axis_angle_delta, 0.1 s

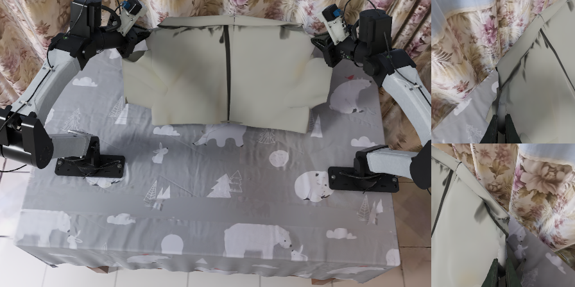R 294 -223 259, 61 63 -48, 74 -67 7, 9. L 293 238 257, 56 -68 -48, -79 -61 -7, 9. Camera -449 10 1144, 43 2 -90, 5 -100 0

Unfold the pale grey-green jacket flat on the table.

right position: -0.5 0.4 0.1; rotation: 0.61 0.52 0.60 1.7; gripper: 0.0
left position: -0.4 -0.3 0.2; rotation: -0.25 0.48 -0.84 1.2; gripper: 0.0
